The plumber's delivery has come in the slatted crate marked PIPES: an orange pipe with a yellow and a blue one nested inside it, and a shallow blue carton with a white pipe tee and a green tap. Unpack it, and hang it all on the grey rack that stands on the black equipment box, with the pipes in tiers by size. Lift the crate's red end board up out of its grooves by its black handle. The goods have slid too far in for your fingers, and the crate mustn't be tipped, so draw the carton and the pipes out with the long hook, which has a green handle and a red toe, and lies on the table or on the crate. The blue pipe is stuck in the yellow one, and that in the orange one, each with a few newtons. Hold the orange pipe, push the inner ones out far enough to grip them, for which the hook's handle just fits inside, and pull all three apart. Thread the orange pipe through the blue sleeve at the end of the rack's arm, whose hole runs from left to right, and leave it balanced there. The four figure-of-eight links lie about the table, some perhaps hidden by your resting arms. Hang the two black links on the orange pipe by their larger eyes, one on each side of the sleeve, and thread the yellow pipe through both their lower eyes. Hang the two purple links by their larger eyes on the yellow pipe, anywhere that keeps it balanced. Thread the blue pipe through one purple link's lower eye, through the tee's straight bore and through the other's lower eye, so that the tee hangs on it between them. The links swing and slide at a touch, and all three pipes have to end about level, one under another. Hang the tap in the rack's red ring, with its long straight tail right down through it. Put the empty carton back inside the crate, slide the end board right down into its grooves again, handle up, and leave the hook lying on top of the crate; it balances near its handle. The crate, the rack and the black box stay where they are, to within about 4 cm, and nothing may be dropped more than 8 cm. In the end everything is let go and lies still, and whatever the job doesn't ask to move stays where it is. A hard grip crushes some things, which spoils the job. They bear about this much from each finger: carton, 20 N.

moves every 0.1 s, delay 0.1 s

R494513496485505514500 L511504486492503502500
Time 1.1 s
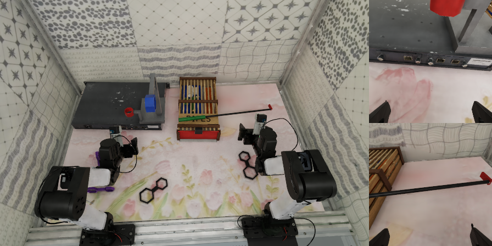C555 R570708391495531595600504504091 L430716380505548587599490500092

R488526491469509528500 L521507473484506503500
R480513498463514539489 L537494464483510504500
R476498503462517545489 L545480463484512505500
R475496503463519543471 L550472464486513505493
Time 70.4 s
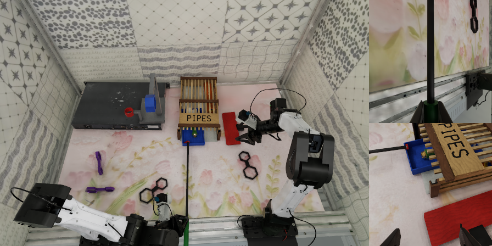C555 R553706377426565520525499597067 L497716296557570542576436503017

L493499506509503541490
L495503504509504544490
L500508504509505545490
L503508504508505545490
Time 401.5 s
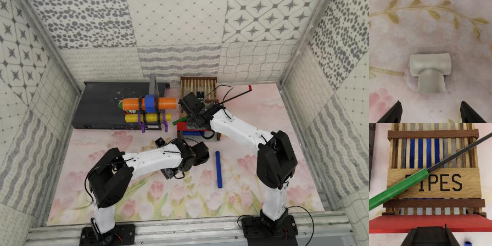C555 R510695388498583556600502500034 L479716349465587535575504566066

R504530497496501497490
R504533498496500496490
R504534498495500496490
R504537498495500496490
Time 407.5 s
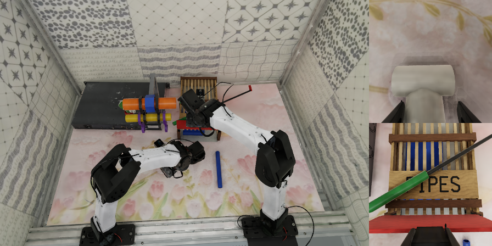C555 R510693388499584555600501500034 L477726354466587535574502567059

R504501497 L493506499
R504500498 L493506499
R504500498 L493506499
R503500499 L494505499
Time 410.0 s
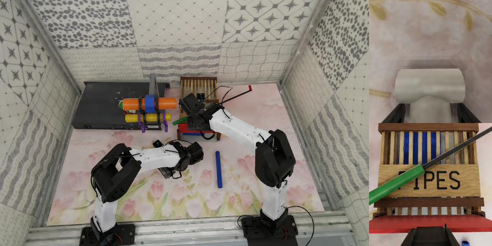C555 R512699387501585553600499500034 L475728353465587534573504568059

R500513500
R500513499
R500514499
R500515499
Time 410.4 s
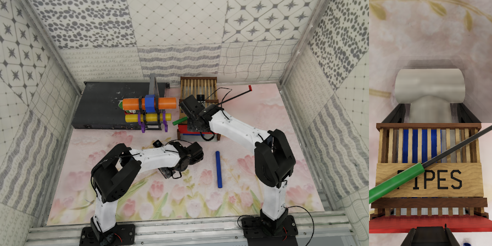C555 R511701388500585553600500500034 L475728353465587534573504568059

R500515499
R501515499
R501516499
R501515499
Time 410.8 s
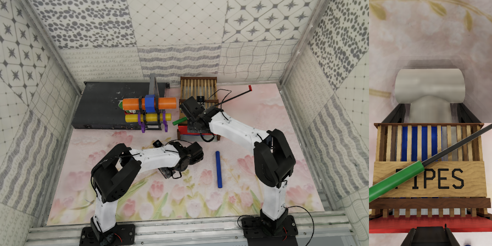C555 R512703387500584554600500500034 L475728353465587534573504568059

R501516499
R500516499
R501517499
R501517499
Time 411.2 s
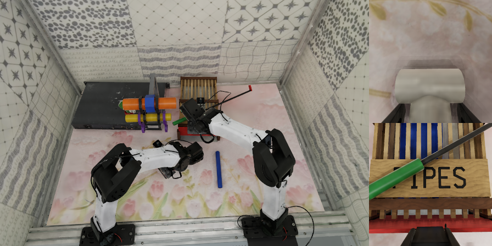C555 R512705387500584554600500500034 L475728353465587534573504568059

R500517499
R501516499
R501516499
R501516499
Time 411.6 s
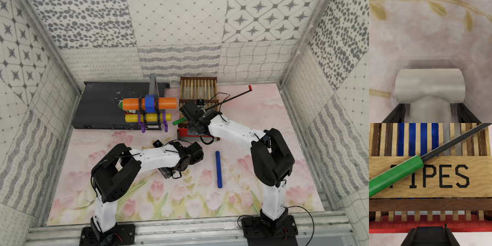C555 R511708388500584554600500500034 L475728353465587534573504568059

R501513499
R501511499
R501509499
R501509499
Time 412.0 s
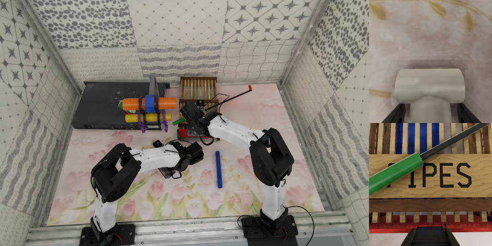C555 R511709388500584554600500500034 L475728353465587534573504568059

R501509499
R501508499
R501505499
R500502499
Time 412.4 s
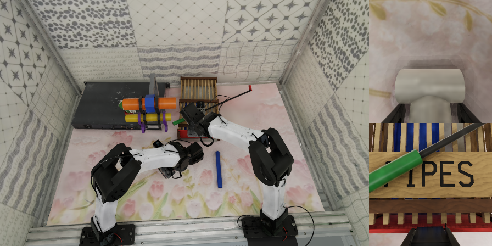C555 R512711387500584554600500500034 L475728353465587534573504568059

hold
hold
R500501499500500500525 L500500500500500500460
R500501499500500500525 L501500500500500500460
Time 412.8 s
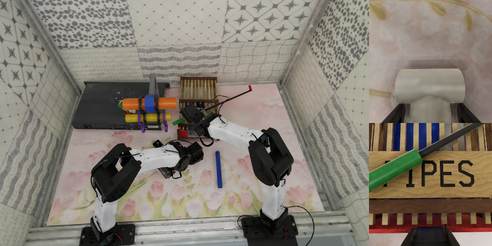C555 R512711388500584554600500500034 L475728353465587534573504568050

R500501499500500500523 L500500500500500500460
L501500501500500500460
L501500501500500500460
hold
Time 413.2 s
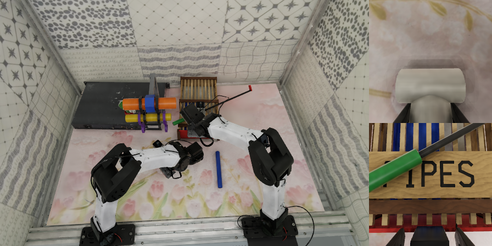C555 R512711388500584554600500500057 L475728353465587534573504568041

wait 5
L498493497499499502490
L495486493498499503490
L494475488499498503490
L494467483
R501500499 L500458479503501499490
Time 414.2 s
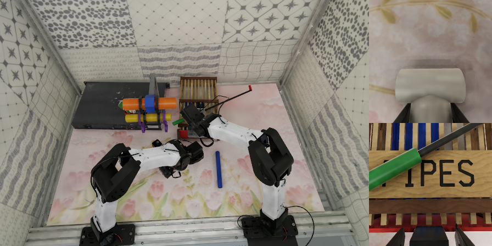C555 R512711387500584554600500500057 L473725352461587531573508568041

R502500497499500499500 L508452476506505496490
R503492491499501499500 L512453489515520493490
R504482486499502499500 L512455504524533491490
R507471476502504498500 L502459519534540495490
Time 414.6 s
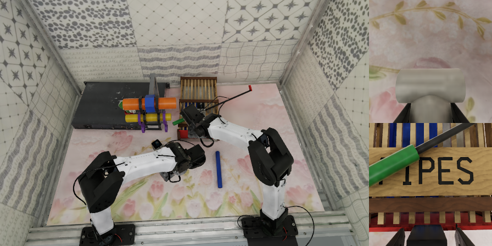C555 R513712387502585553600499499057 L476713345470587540580500560041

R506458467506506499500 L502460530542541497490
R509468452512508498496 L501456536549535502490
R516486442515510496500 L503448538555529504490
R523506434516510495494 L498444536558519506490
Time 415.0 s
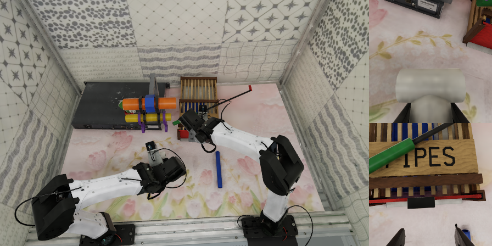C555 R515705372506581558600496495054 L471706348495565575598489516041

R523511437518510496500 L491440533560511507490
R521509439522508500500 L487455536551506508490
R520505441526506504500 L483467539544502509490
R520508439528501506500 L482478541532499507490
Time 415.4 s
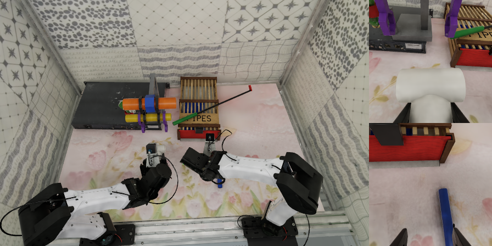C555 R523713347512571569599490492051 L469701355500537593600498500041

R520510438528497507500 L483489540522497506490
R516509446525494506500 L489485529516498501490
R513507455522494504500 L502476516513501495490
R511500477516499503500 L509472506512504491490
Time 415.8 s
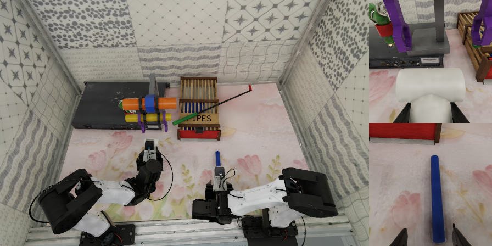C555 R528720326500556583600495503051 L462704364492527596599511506041

R511496492511502502500 L509477502510503491490
R510490503507504502500 L507482501508503492490
R508491504506502500500 L506485500507502493490
R507492504504501497500 L505487500505502494490
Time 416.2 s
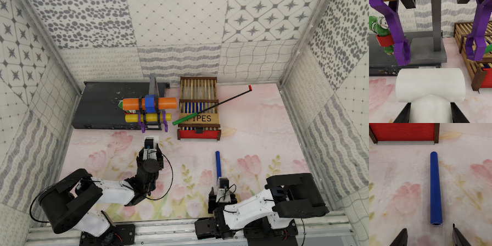C555 R529720323499550586600500501051 L463701365494523597600508504041

R507493503504500496500 L504489500505501494490
R506494502503500496500 L504491500504501495490
R504496501502500497500 L502493500503500497490
R502498501 L501497501
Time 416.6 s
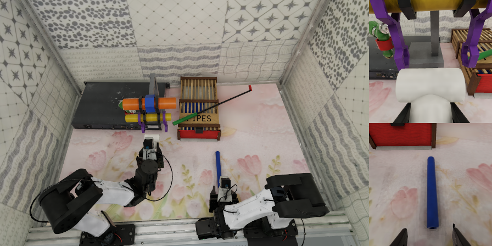C555 R530719324501547588600498500051 L464699365496519598600503503041

hold
hold
hold
L500502500
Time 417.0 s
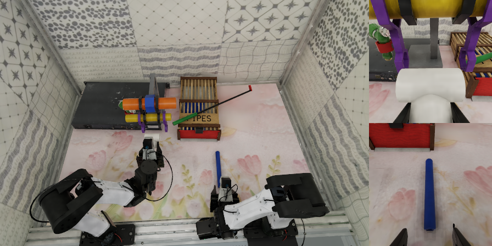C555 R531718324501547588600497500051 L464698365496519598600503503041

L500502500
hold
hold
hold
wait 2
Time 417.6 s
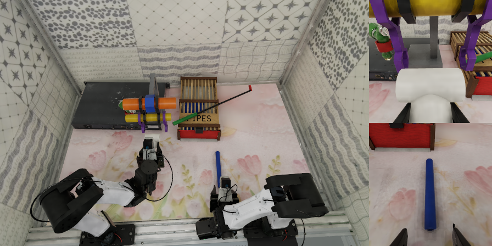C555 R531718324501547588600497500051 L464699365496519598600503503041

hold
R495508508500498502490
R491513514500497503490
R490516517500497503494
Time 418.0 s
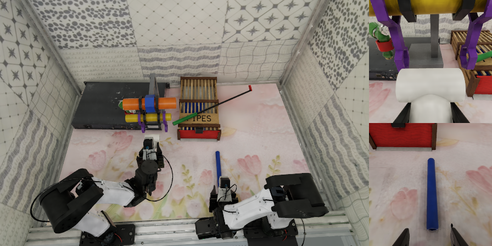C555 R530719325501547588600497501045 L464699365496519598600504504041

R494515514500497503500
R495512510501498503500
R500511508
R501509507
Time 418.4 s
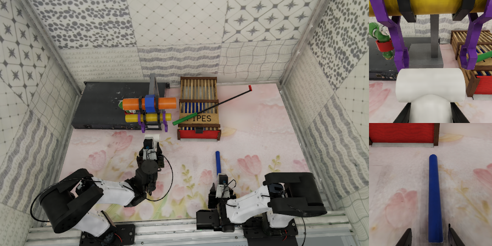C555 R529724329499548588600498502042 L464699365496519598600504504041

R503509506501500500500
R503508505
R503509504
R505509503501501500500
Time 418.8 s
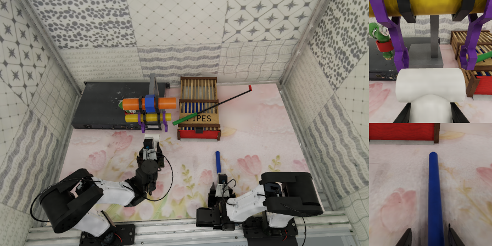C555 R529727330500548588600497502042 L464699365496519598600504504041

R505507503
R503504502
R503502502
R503502502
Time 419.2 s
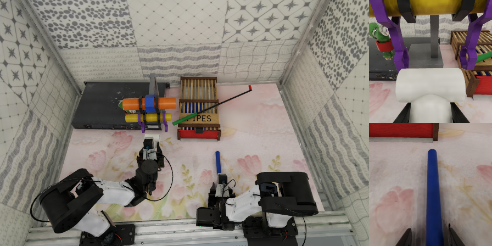C555 R530728330500548588600497502042 L464699365496519598600504504041

R504501502
R504501501
R503501501
hold
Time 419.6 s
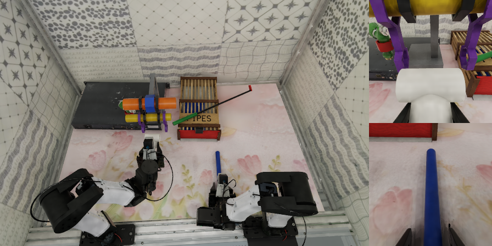C555 R530729331500548588600497501042 L464699365496519598600504504041

hold
R501500500500500500460
R501500500500500499460
R501500500500500499480
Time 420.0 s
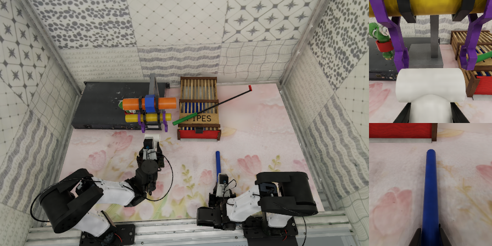C555 R531729331500547588600498501020 L464699365496519598600504504041

R501500500500500499482
R500500500500500499482
R501500500500500499482
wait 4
R506491499499500496490
R511481499499499492490
R511470496495497488490
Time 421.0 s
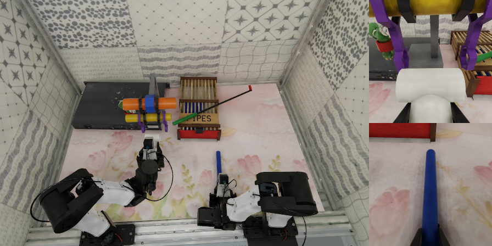C555 R533728331502547588600493501019 L464699365496519598600504504042

R508464494491496486490
R504460488473488480490
R505460482456482473490
R494455483449468477490
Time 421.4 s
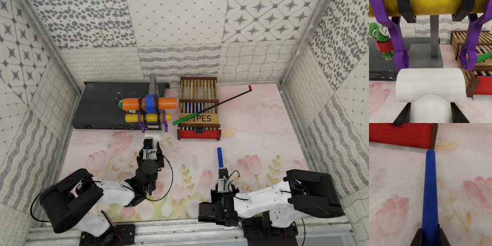C555 R532716331503556583599485507019 L464699365496519598600504504042

R483455482448456482490
R475463501461441493490
R466468520474431504490
R468473536490428513490
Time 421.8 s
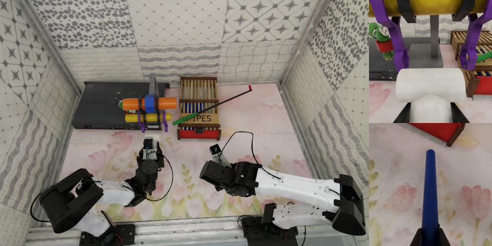C555 R531700333495585553589480540019 L464699365496519598600504504042

R463467548504425522490
R462461558520425527490
R464458563534426529490
R466460560546430526490
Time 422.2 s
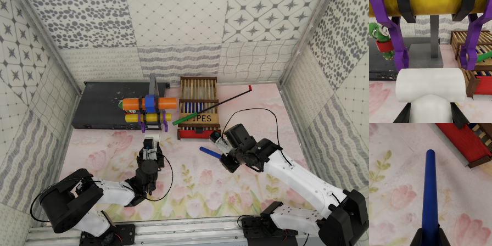C555 R533699347467588534562493578019 L464699365496519598600504504042

R469461554554435523490
R471465545559442518490
R476465543562448515490
R481466541562456512490
